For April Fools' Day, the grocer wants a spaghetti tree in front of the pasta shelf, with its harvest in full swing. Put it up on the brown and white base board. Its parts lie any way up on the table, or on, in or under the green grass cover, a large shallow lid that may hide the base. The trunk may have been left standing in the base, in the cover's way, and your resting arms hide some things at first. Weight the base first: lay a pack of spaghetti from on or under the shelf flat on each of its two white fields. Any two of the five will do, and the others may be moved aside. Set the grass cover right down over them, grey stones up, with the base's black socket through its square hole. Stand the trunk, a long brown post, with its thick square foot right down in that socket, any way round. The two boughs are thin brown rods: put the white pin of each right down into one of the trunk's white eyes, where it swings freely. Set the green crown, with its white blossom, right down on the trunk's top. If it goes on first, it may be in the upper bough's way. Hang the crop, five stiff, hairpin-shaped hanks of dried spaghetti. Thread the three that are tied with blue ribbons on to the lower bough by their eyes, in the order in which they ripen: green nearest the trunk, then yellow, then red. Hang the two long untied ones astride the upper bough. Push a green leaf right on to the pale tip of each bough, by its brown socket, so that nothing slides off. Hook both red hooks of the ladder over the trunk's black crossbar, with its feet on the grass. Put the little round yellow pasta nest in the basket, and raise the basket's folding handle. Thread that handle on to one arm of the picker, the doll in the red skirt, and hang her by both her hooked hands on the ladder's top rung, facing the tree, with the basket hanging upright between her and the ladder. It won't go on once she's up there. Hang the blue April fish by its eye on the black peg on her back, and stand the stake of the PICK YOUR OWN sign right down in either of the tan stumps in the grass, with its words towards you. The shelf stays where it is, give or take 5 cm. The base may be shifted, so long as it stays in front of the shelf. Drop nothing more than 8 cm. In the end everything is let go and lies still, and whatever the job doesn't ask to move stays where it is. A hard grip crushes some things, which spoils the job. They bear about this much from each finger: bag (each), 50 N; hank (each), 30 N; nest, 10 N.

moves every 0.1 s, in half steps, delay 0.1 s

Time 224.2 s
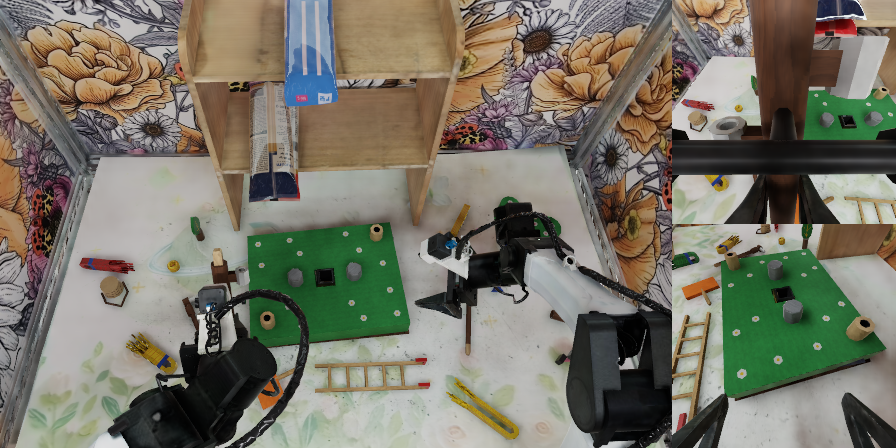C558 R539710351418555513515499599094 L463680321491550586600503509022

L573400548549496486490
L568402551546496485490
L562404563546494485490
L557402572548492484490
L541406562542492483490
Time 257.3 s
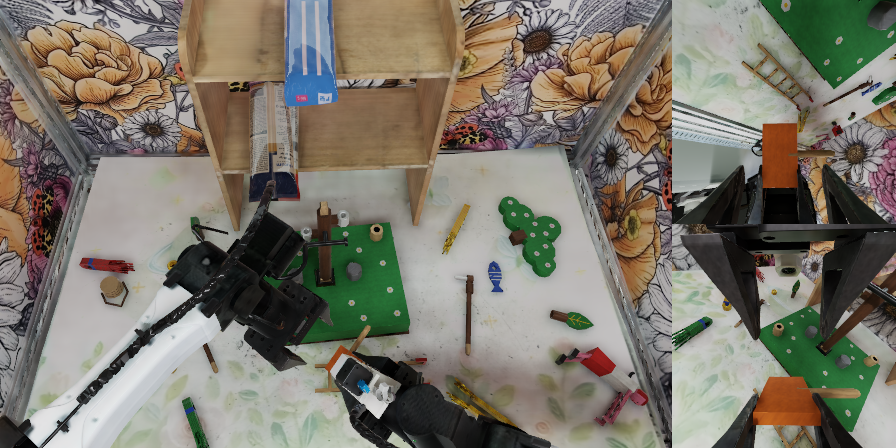C558 R505685303434542562556473578043 L495680312549587496559471576062

R525502466499512496500 L501520532523516538500
R526502468499512496500 L508518541528518541500
R530498470498508497500 L517508550534520542500
R533498470498506497500 L518504551537522542500
R535496474498502497500 L519504556538520541500
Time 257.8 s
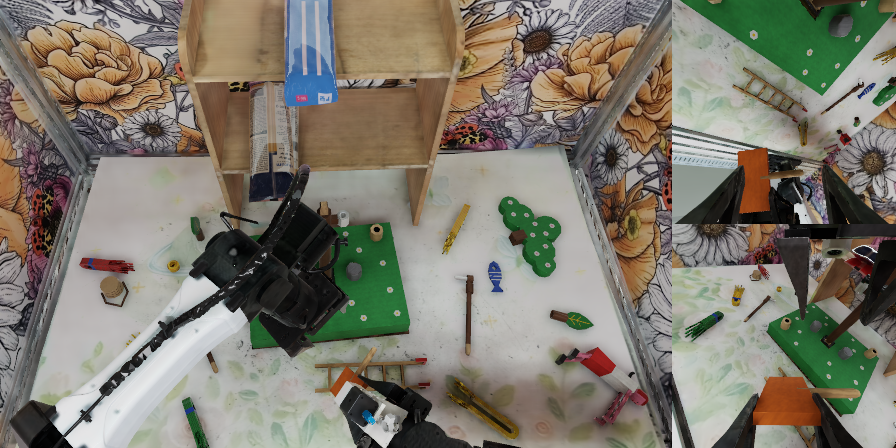C558 R508684294435543563556472578043 L500677317536593507571468562062

R534496472499498496500 L522504559540520540500
R537498480498498494500 L528510567543520538500
R538500484498496494500 L536512571546520535500
R542502489498496494500 L538520574549518536500
R540502490498492494500 L542526576551518534500
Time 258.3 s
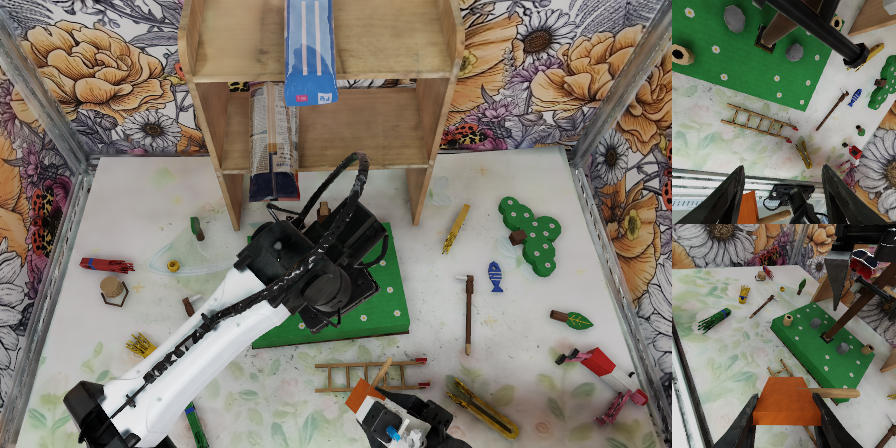C558 R514680289433543560554473580043 L507674326523594526584467543062

R539508488496488491500 L545536576552516533500
R539514488496484488500 L548542577551516532500
R538516481493478488500 L542556569547514532500
R541512474493472490500 L536574561541514534500
R546502475494470495500 L530580553535512534500
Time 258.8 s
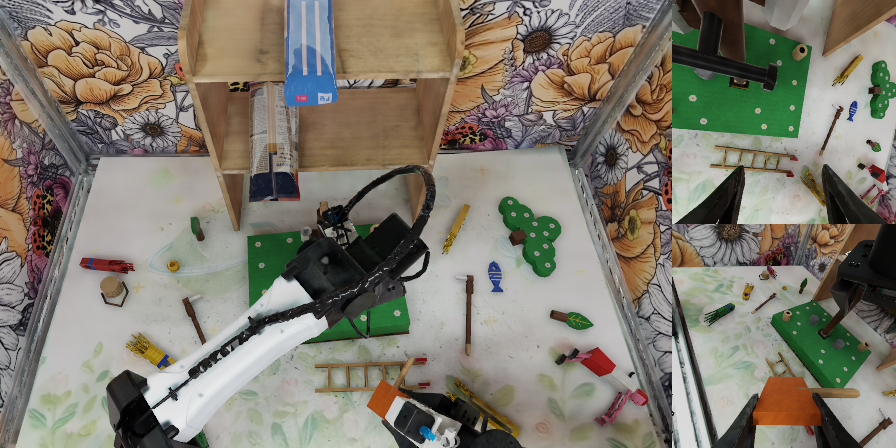C558 R522678289429544556549474583043 L515680335514588545593473524062

R549492478496470498500 L527572550534510529500
R546488478496472498500 L524558545534508525500
R539488476497470500500 L521550542531506522500
R531492474497468500500 L523544540530506520500
R529496478498470501500 L522546539527506520500
